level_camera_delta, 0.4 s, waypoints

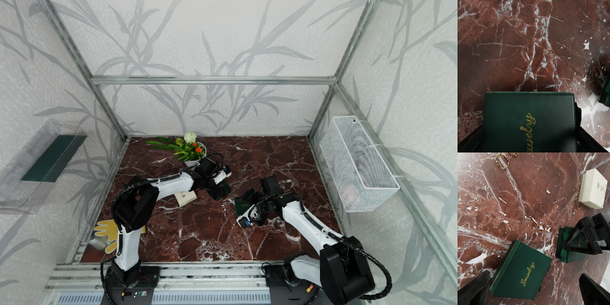R 74 805 350, -59 78 21, -53 -57 62, 95. L -41 869 488, 46 84 29, 55 -2 -83, 85. Camera 905, 0 77 63, 100 0 0

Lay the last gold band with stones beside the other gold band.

R500500500500500500501 L493502499500500504497
